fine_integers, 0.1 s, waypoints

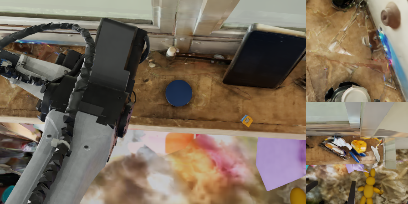R 271 -275 319, 47 0 -88, -1 -100 -1, 93. L 337 251 45, 27 52 -81, 94 -34 9, 41. Camera 238 105 726, 12 0 -99, 7 -100 1
27132,-27539,31943,-30455,167,-7524,9320,33735,25122,4454,-22297,-16155,-7902,4067

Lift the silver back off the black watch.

27126,-27538,31948,-30455,167,-7524,9320,33485,25015,4246,-22254,-16093,-7721,4043
